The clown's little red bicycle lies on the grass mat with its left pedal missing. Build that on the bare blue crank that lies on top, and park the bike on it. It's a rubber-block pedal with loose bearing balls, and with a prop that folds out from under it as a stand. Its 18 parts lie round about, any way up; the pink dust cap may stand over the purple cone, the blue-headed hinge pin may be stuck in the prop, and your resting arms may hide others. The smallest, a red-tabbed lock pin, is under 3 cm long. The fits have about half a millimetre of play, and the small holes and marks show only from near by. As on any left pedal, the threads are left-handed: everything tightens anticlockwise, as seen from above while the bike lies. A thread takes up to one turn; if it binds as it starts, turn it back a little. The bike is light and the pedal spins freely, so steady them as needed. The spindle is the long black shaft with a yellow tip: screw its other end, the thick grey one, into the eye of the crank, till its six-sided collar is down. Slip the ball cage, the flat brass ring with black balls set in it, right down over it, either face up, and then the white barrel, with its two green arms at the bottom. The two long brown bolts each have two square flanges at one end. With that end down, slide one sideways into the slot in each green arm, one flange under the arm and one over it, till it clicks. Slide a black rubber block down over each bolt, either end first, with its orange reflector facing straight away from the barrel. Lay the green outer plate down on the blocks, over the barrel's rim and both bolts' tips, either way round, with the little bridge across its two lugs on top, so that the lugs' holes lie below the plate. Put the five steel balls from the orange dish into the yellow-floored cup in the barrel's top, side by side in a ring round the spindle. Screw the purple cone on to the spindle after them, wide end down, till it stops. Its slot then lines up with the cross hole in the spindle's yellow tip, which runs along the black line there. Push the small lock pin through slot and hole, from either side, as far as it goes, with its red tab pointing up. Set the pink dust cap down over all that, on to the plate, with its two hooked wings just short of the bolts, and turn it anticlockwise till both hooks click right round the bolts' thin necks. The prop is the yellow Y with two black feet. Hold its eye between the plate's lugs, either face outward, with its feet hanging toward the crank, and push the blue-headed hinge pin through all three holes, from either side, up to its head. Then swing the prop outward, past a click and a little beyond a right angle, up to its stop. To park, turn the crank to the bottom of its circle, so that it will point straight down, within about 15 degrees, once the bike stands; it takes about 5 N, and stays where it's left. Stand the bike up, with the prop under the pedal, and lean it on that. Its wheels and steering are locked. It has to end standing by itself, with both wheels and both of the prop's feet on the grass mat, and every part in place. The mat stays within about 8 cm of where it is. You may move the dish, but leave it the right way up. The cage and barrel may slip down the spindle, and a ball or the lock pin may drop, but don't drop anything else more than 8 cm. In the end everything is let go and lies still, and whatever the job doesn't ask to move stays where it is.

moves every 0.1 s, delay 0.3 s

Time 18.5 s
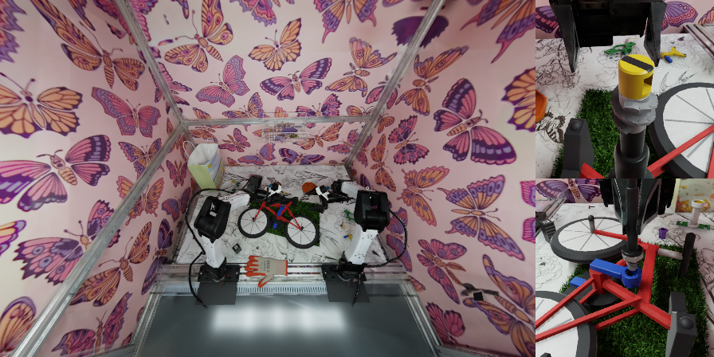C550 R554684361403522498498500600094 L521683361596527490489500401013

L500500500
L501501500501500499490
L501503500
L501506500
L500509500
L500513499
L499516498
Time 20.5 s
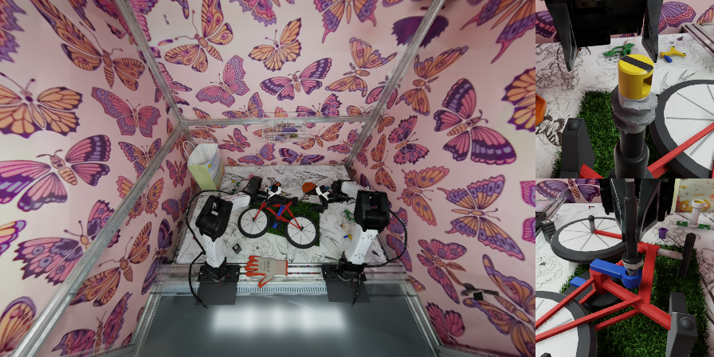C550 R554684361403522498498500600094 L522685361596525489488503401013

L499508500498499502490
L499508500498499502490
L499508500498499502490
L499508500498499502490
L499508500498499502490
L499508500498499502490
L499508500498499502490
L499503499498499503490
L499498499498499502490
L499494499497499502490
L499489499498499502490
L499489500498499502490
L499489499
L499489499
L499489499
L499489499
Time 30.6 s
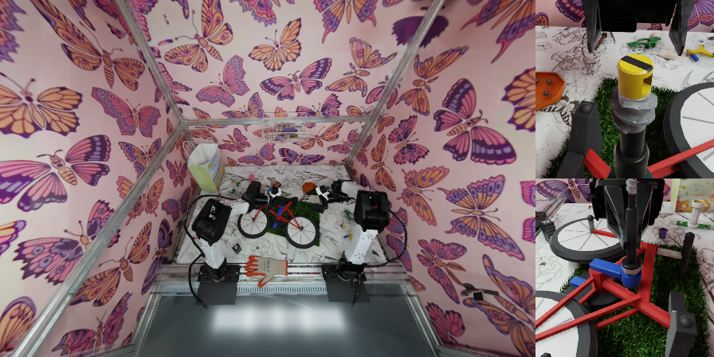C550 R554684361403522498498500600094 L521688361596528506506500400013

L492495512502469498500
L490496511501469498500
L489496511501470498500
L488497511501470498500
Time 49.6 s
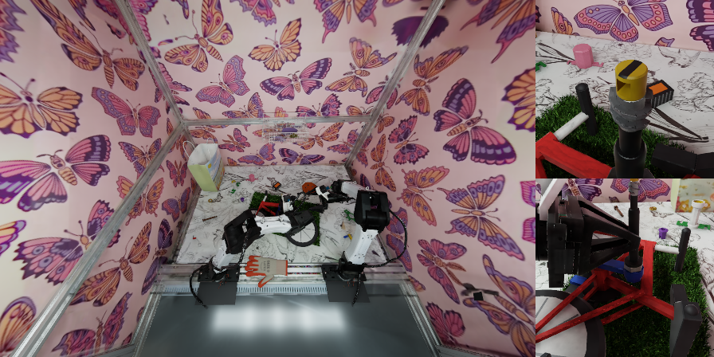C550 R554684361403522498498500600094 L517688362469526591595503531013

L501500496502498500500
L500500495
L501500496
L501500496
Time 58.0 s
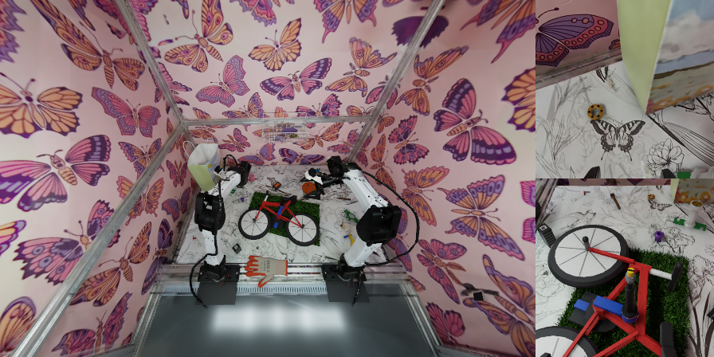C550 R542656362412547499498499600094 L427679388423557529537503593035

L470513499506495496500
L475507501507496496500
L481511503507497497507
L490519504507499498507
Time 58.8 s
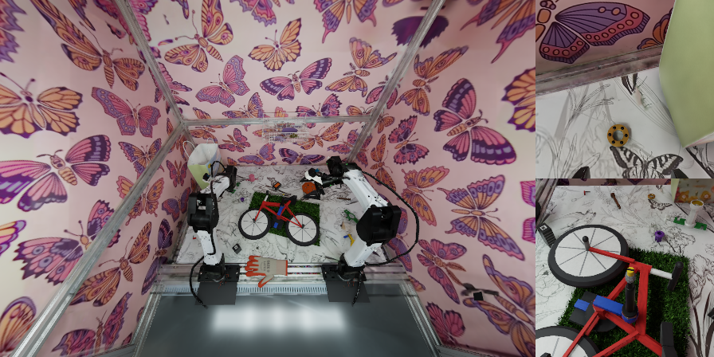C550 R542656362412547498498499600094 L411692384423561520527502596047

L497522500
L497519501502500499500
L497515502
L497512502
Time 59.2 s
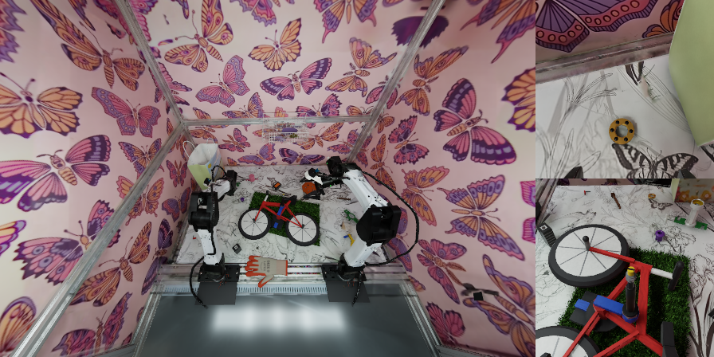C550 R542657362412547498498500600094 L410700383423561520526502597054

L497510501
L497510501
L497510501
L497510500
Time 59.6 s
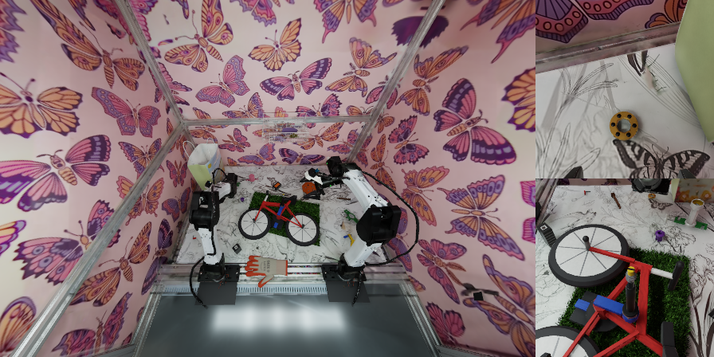C550 R542657362412547498498500600094 L410705383423561520526501597054

L497508500
L497505501
L497502502
L497501502
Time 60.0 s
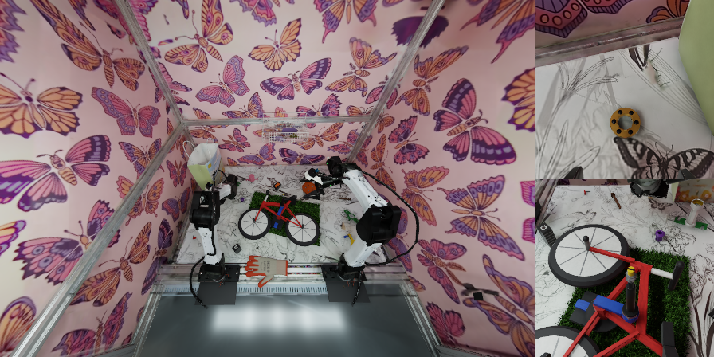C550 R542657362412547498498500600094 L410708382423561520526501597054

L497501501
L497501501
L498501500
hold
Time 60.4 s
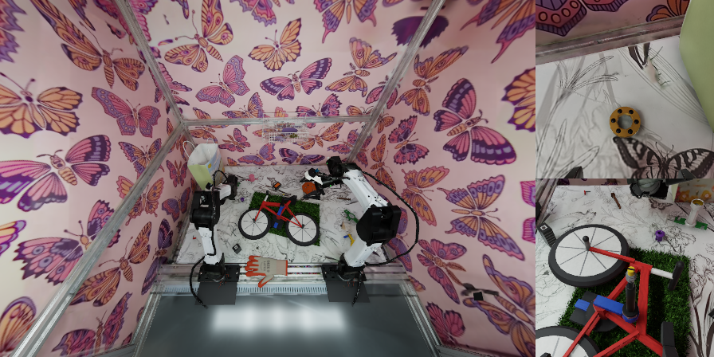C550 R542657362412547498498500600094 L410708382423561520526500597054

hold
hold
hold
L497502505501501500500
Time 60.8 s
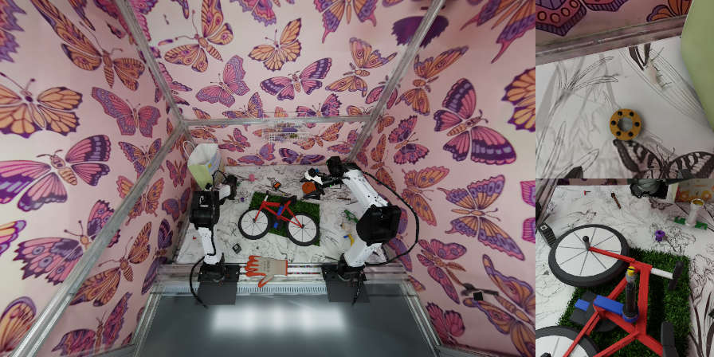C550 R542657362412547498498500600094 L409709382424561520526500597054

L495504510502502500500
L488512509
L483518506500502500500
L486517503
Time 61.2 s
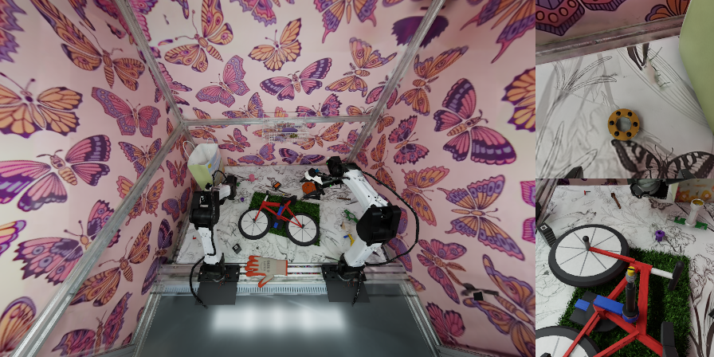C550 R542657362412547498498500600094 L409709383424561521526499596054

L488514504
L490511506500501500500
L491510505
L492509504
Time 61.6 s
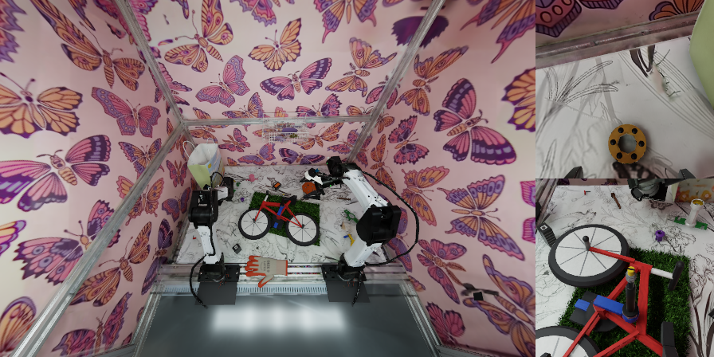C550 R542657362412547498498500600094 L404714383424562521527500596054

L493507504
L494506504
L494507503
L493507502
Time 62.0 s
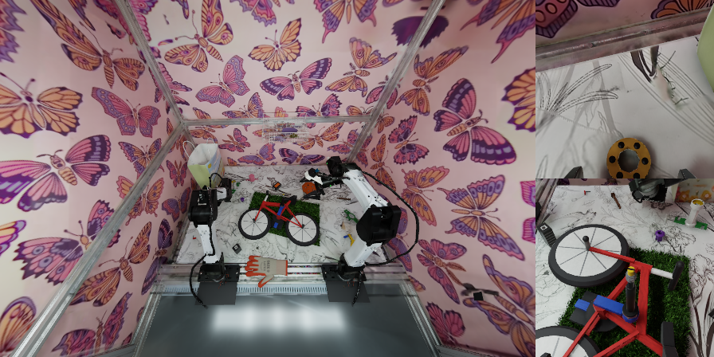C550 R542657362412547498498500600094 L401717384424562521527501596054

L493507503
L494506503
L497504503
L499503502
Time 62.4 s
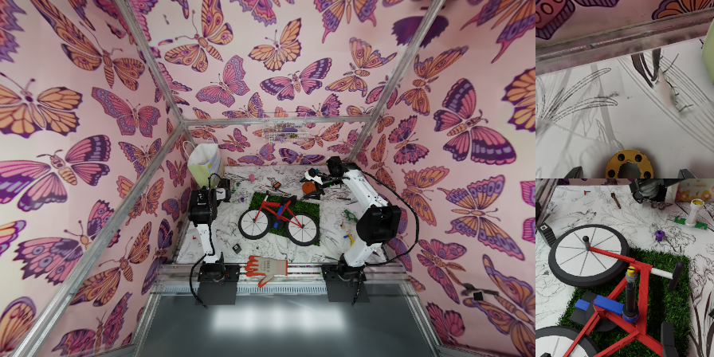C550 R542657362412547498498500600094 L399719384424562521527501596054

L500502502
L500502502
L500501501
hold
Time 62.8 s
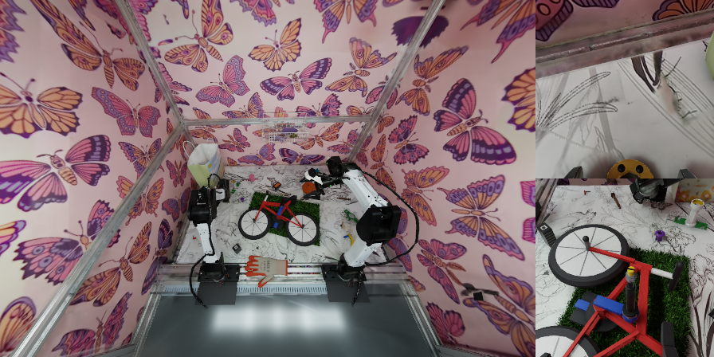C550 R542657362412547498498500600094 L398720385424562521528501596054

hold
hold
L500501500499500500460
L500501500499500500460
L500500500500500500464
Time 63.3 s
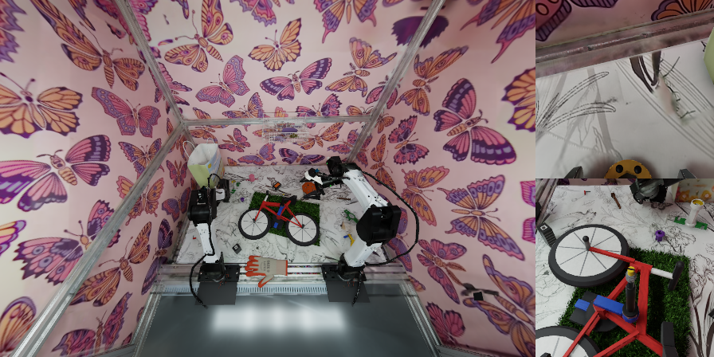C550 R542657362412547498498500600094 L398720385424562522528500596054

L500500500500500500474
L500500500500500500474
L500500501500500500474
hold
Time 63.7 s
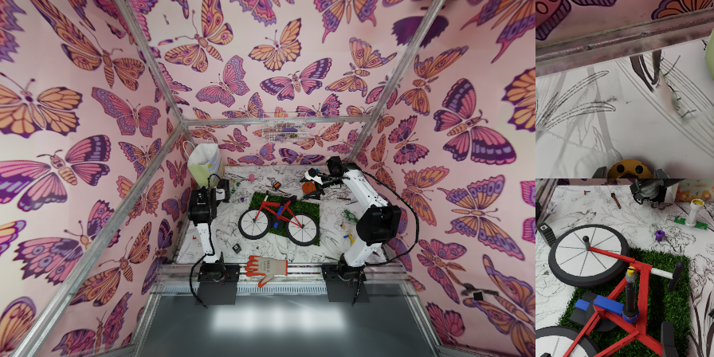C550 R542657362412547498498500600094 L398720385424562522528500596028

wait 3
L502494498497500500490
L504489495495501500490
L509477496496503500490
L514465500499505500490
L519457501501506500490
L522451505504507500490
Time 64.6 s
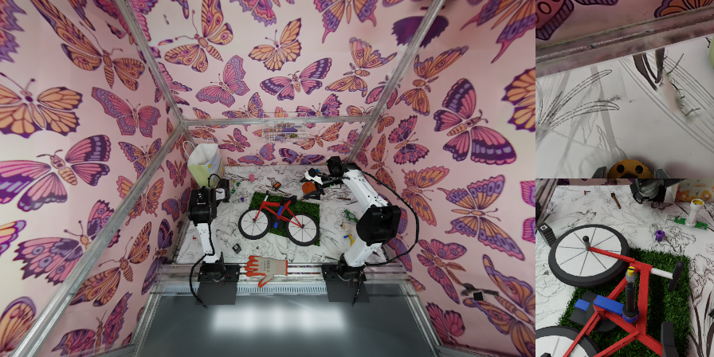C550 R542657362412547498498500600094 L398720384424562520528503596028

L524451504505508500490
L524455501504508500490
L525458498503508501490
L526460495502509501490
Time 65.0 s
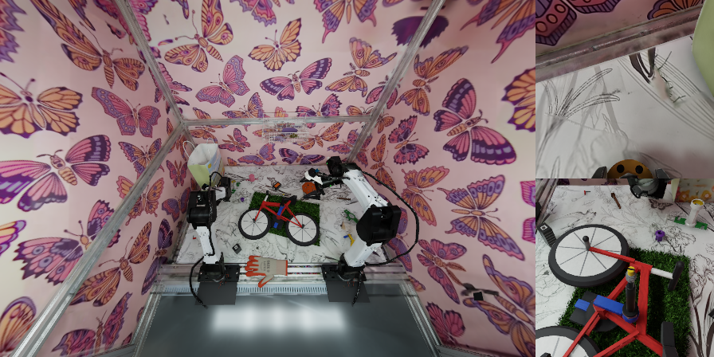C550 R542657362412547498498500600094 L403713383426563522533506594028

L526463492501509501490
L525464490501509500490
L525465489501509500490
L526466489501509500490
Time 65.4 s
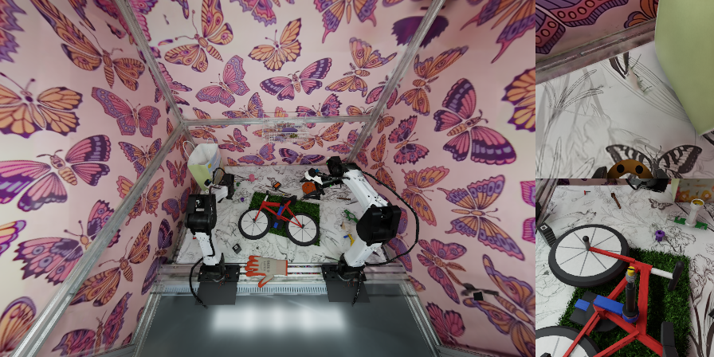C550 R542657362412547498498500600094 L409704384428563529540504592028

L527468489501509500490
L527469489500509500490
L528470492501508500490
L528468495502508500490
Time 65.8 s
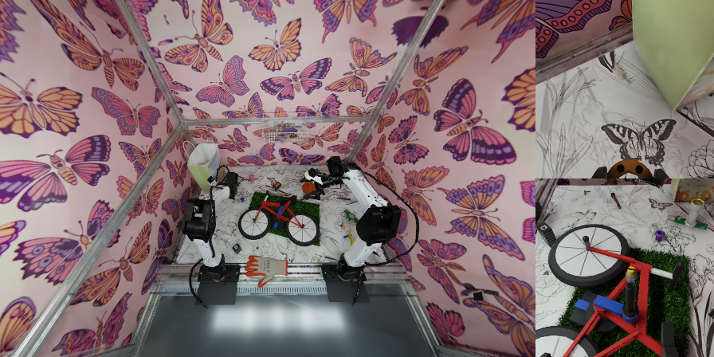C550 R542657362412547498498500600094 L418694383431562537549503587028

L529466498503508500490
L529463500504507500490
L529462502505507499490
L530462502505507499490
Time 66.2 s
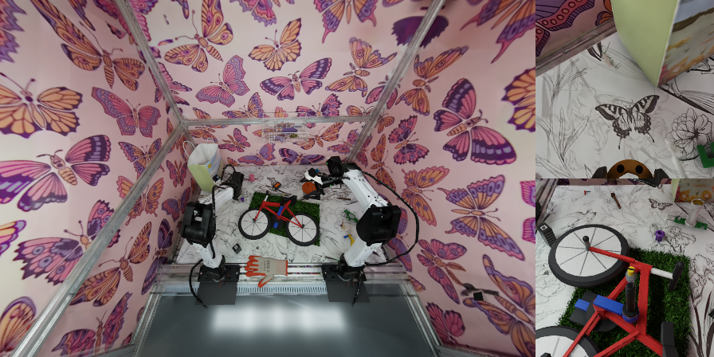C550 R542657362412547498498500600094 L427690381434563541557506582028

L529464500504506499490
L529464498504506499490
L529465497504506499490
L528467497504506499490
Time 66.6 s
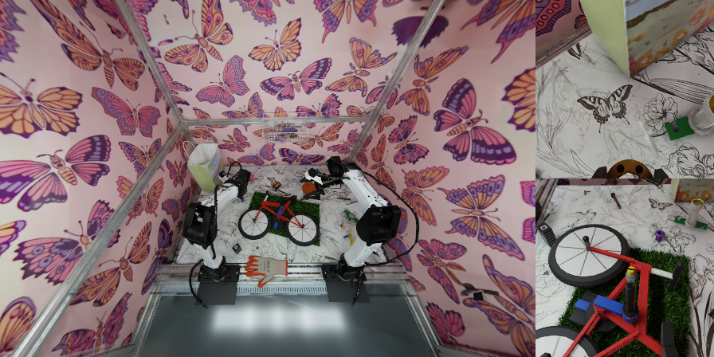C550 R542657362412547498498500600094 L437684382439563547565506576028

L528468495504506499490
L528469494503505500490
L528469493503505500490
L528470493504506500490
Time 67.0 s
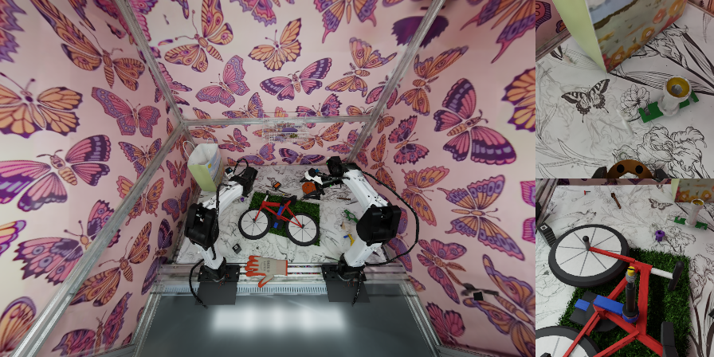C550 R542657362412547498498500600094 L447677383443563553571506570028

L526473491503505500490
L524475489502505501490
L525472489503505501490
L525473489503505500490
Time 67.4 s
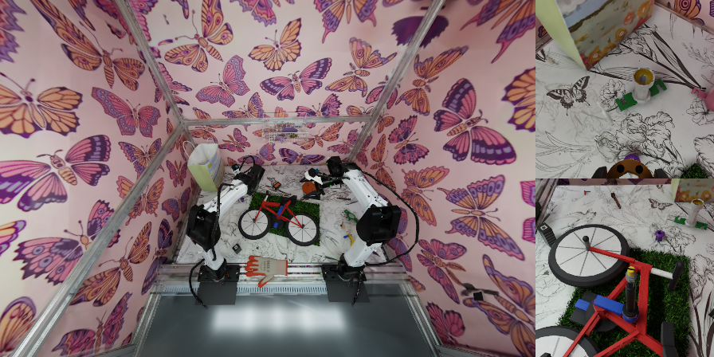C550 R542657362412547498498500600094 L457670382449563558577504564028

L524474487502505501490
L522475486502505501490
L522474485502505501490
L522474485503505501490
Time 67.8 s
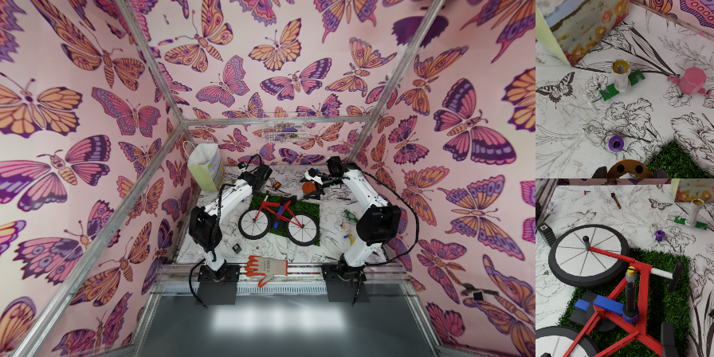C550 R542657362412547498498500600094 L467664379454563562582503557028

L522474484503506501490
L521475482503506502490
L521475482503505501490
L521474482503505501490
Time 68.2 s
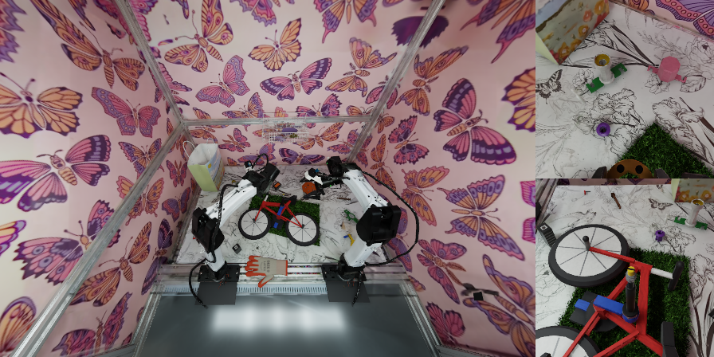C550 R542657362412547498498500600094 L475659376459563565586503551028

L523477485504505500490
L523481486504505500490
L525486488504504500490
L527489489504504501490
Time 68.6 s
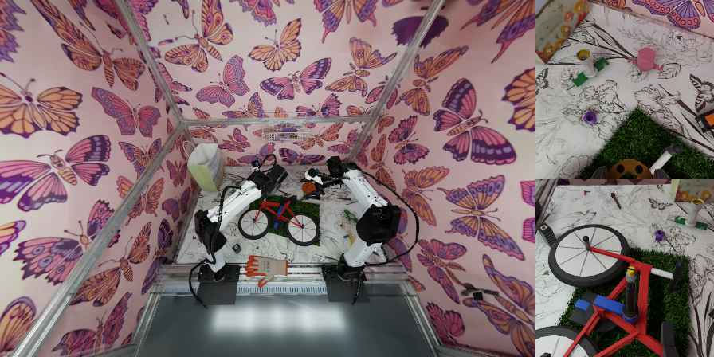C550 R542657362412547498498500600094 L485653370466564569591503541028

L528492492505504500490
L528494493505503499490
L527497495505503499490
L528499497505502498490
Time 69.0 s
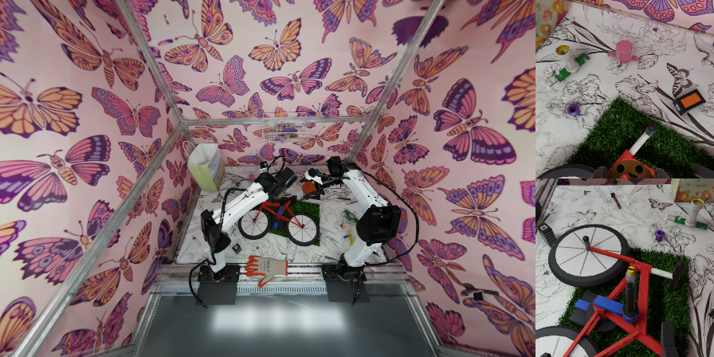C550 R542657362412547498498500600094 L494651367472564572594502535028

L528501497505502498490
L529502498506502497490
L529502497506502497490
L527502497506502497490
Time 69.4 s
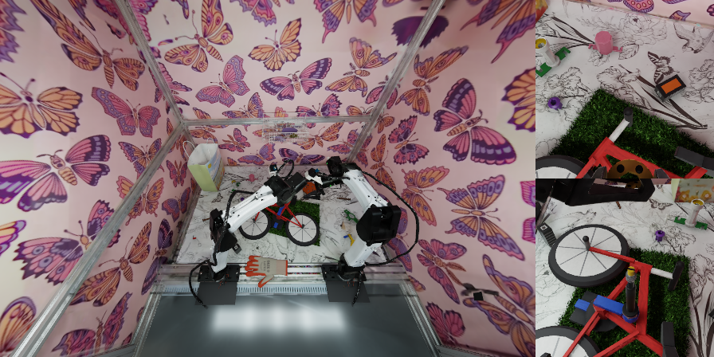C550 R542657362412547498498500600094 L505655365476564573596504528028

L522498498506501497490
L516498500506500497490
L512497501506499497490
L509497501506499497490
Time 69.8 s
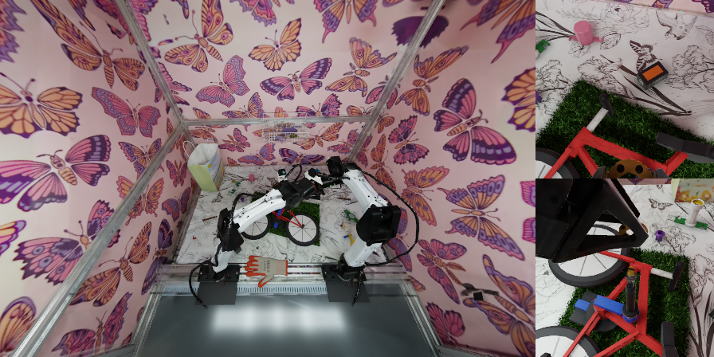C550 R542657362412547498498500600094 L514661363479564574597504524028

L507498501506499497490
L504499500506499498490
L501501500505499499490
L499500500505498499490
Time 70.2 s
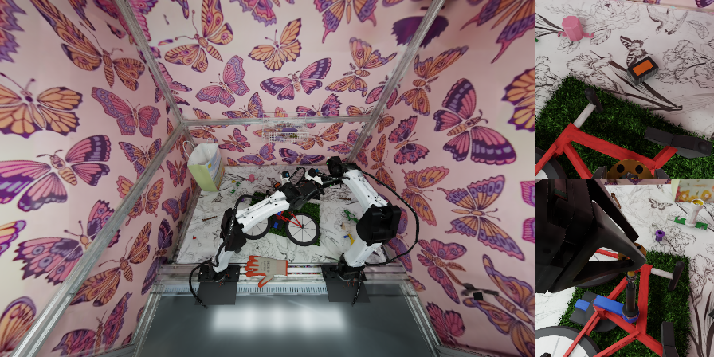C550 R542657362412547498498500600094 L518663363481564575597504522028

L499498500505498498490
L498497500505498498490
L498494500505499499490
L498490500505499498490
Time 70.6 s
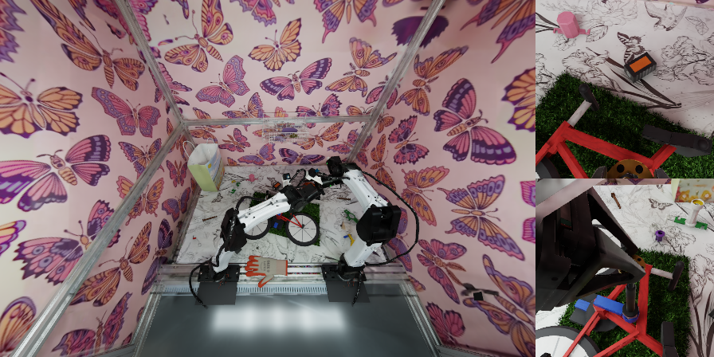C550 R542657362412547498498500600094 L519667363481564575598504522028

L498487500505499498490
L497487499505499498490
L497487499505499498490
L497487499505499498490
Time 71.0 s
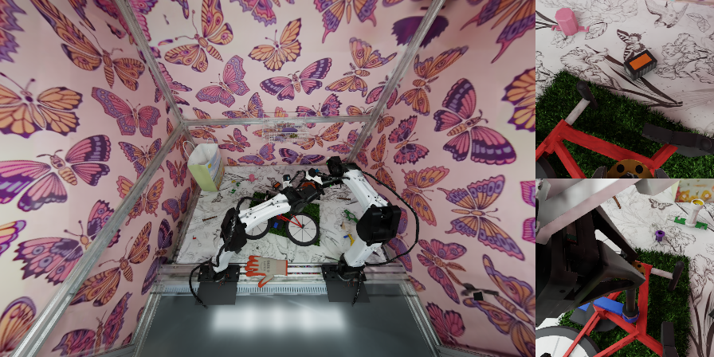C550 R542657362412547498498500600094 L519669363481564575597504522028

L497486499505499498490
L498485499504499498490
L498488499503499498490
L498493500
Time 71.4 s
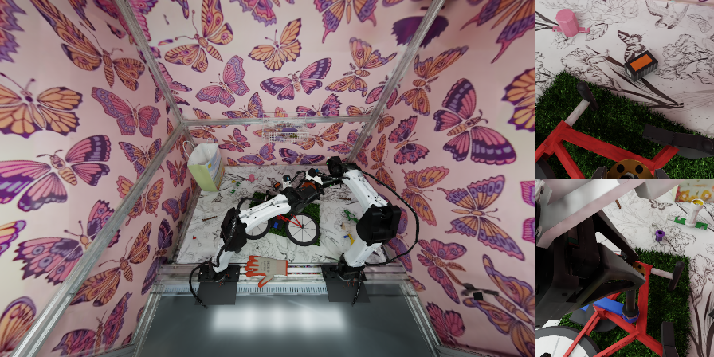C550 R542657362412547498498500600094 L519669363480563575597504522028

L499497500
hold
hold
hold
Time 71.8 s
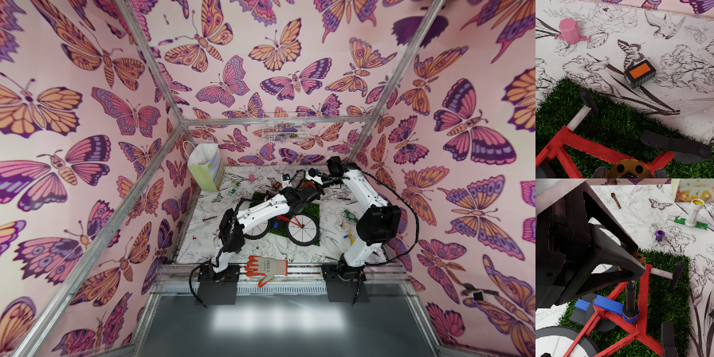C550 R542657362412547498498500600094 L519666363481560578597502523028

L501501499
L501501498
L502501498
L502501498
L502501499
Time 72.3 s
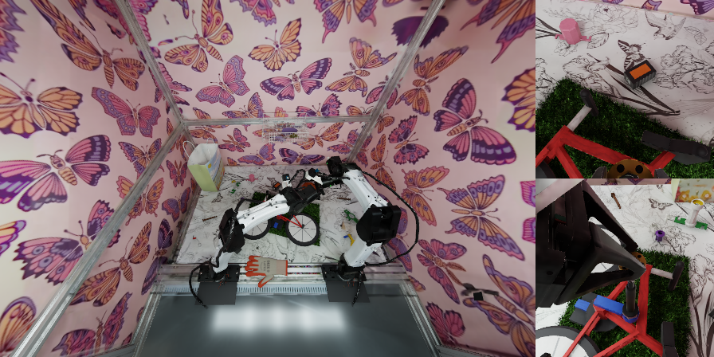C550 R542657362412547498498500600094 L519666363481560577597501523028

L502501499499501500490
L502501500
L502501500
L502501500
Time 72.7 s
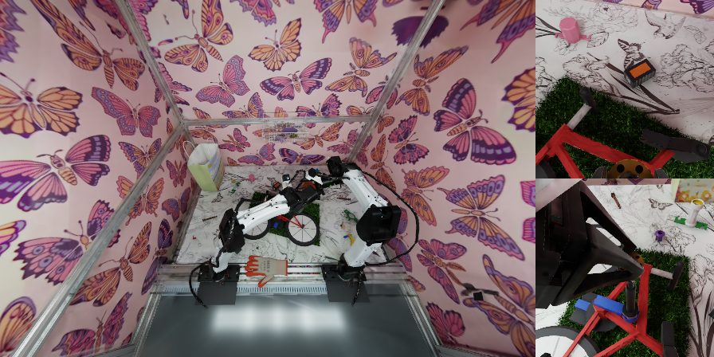C550 R542657362412547498498500600094 L519666362481560577597501523028

L502502500
L501503499
L501503499
L501503499
L501503499
L501503500
L501503500
L501503500
L501503500
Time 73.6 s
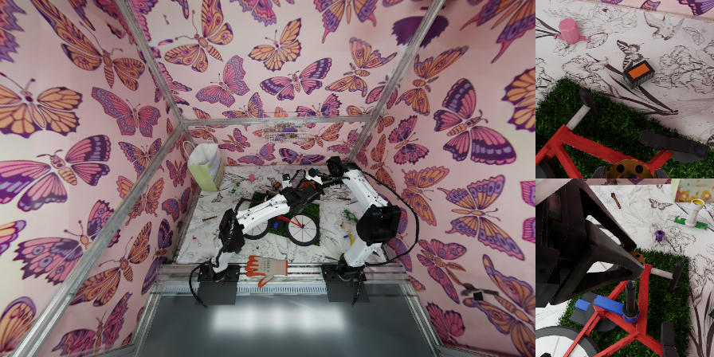C550 R542657362412547498498500600094 L519665362481560578597501523028

L500502500
L501503501500499499490
L502504502
L501507502
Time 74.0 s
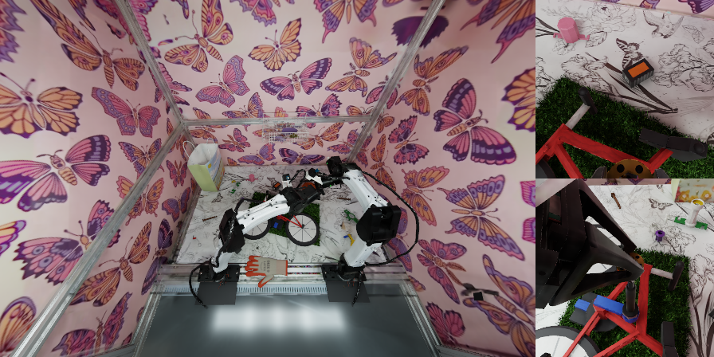C550 R542657362412547498498500600094 L519665362482561577597501523028

L501511502
L501515502
L500518501
L500514501
L500511501
L500509502
L499510501
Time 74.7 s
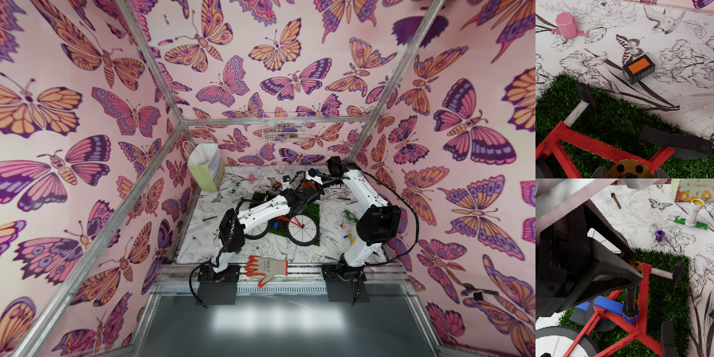C550 R542657362412547498498500600094 L519669362481561577597502523028

L499513500
L499516500499500500490
L499518499
L500518499497500501490
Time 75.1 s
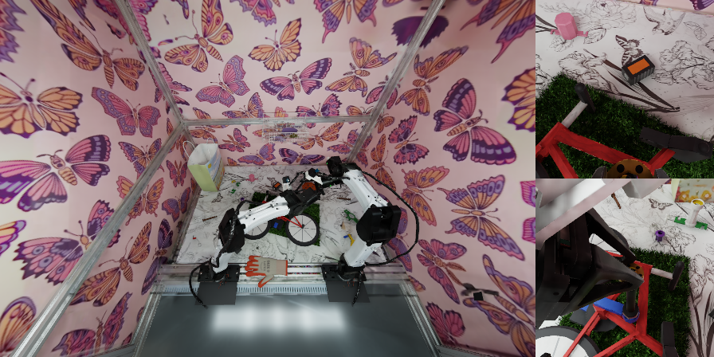C550 R542657362412547498498500600094 L519670363481560578597500523028

L500518499496500501490
L500518499496500501490
L500518499496500501490
L500518499496500501490
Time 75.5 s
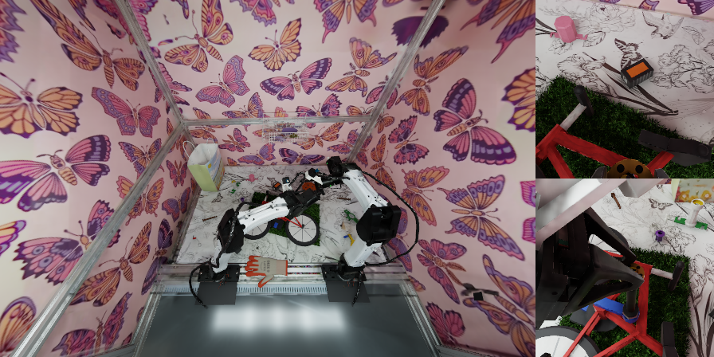C550 R542657362412547498498500600094 L519670363482558579597499523028

L499518499496500501490
L499517499496500501490
L499516498496500501490
L499516498495500501490
L499516498495500501490
L499516498495500501490
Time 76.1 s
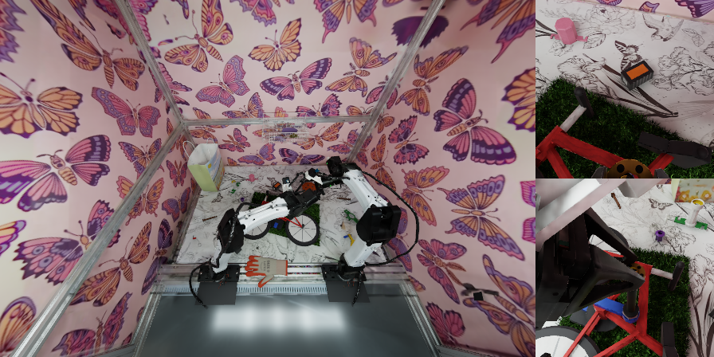C550 R542657362412547498498500600094 L519670363481557580597499523028

L499516498495500501490
L499516498495500501490
L499516498495500501490
L499516498495500501490
L499516498495500501490
L499514497495500502490
L498512497495500502490
L499508497495500502490
L500504497495501501490
L500500498495500501490
L501496499496500501490
L501496499
L500497499
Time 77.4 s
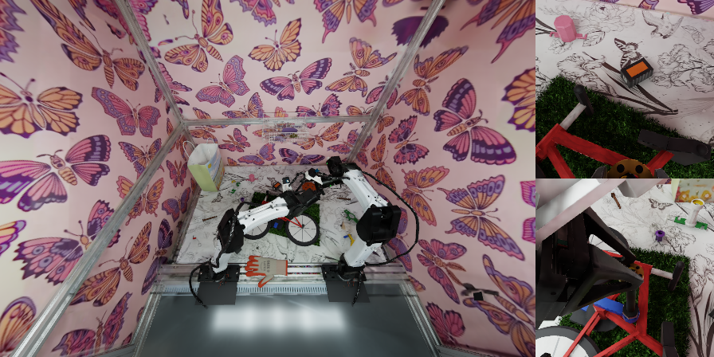C550 R542657362412547498498500600094 L520670363482558579597499523028

L499497499
L500497500
L500497500
L501497500
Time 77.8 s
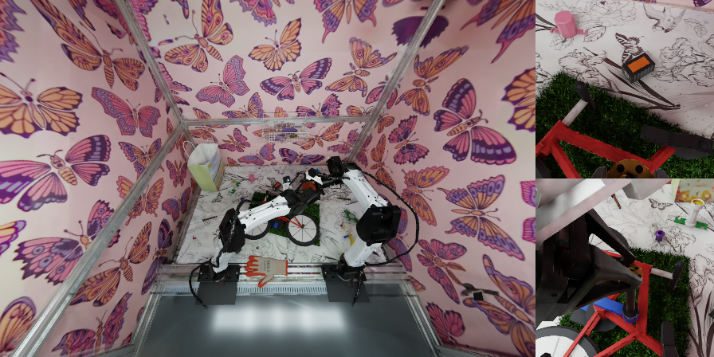C550 R542657362412547498498500600094 L520670362481561577597502522028

L501497500
L500497500
L500497500
L500497501
